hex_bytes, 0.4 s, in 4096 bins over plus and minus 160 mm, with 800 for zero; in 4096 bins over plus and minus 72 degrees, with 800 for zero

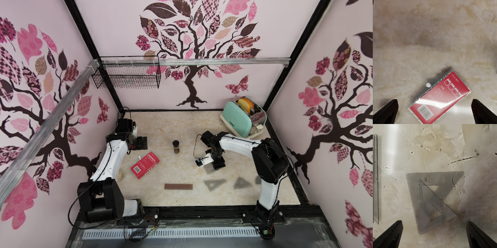R 160 838 399, 2 100 -2, -34 3 94, 79. L -282 716 451, -4 89 45, 100 0 10, 92. Camera 881, 0 76 64, 100 1 0

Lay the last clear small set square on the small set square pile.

7E88117FF8008027F4218800800800800800800000
